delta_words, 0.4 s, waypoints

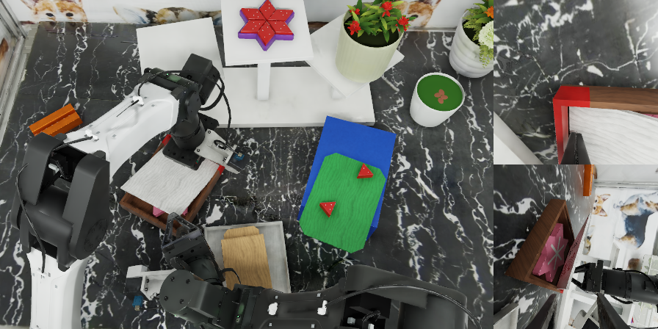R -123 746 251, -40 31 86, -20 -95 24, 41. L -98 807 416, 11 99 6, -46 10 -88, 0. Camera 836, -1 90 44, 100 1 0

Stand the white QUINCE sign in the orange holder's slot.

R right 1 down 1 tipleft 1 close 1 L left 1 down 3 near 4 tipnear 1
